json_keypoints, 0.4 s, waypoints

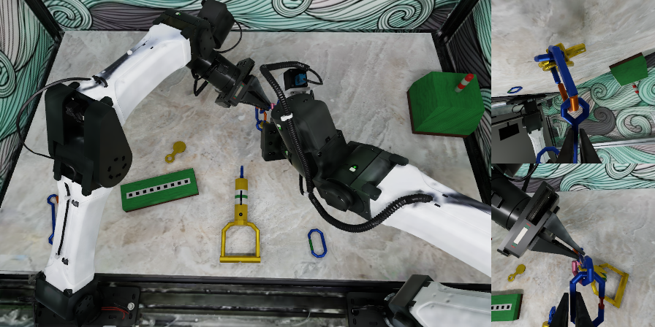R 321 -61 190, 76 30 -58, 23 -96 -18, 6. L 394 -39 142, -24 -77 -59, 82 -49 31, 6. Camera -2 -18 698, 42 3 -91, 2 -100 -2
{"right": {"points": [230.3, -96.1, 260.4, 318.0, -48.3, 192.6, 323.9, -72.8, 187.9]}, "left": {"points": [422.8, 54.2, 212.2, 404.8, -44.9, 145.7, 383.8, -32.4, 137.7]}}

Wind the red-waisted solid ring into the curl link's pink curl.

{"right": {"points": [232.9, -94.5, 264.0, 319.5, -47.4, 194.9, 324.4, -66.4, 191.0]}, "left": {"points": [421.8, 52.6, 214.7, 403.2, -44.5, 145.9, 387.1, -34.7, 139.4]}}
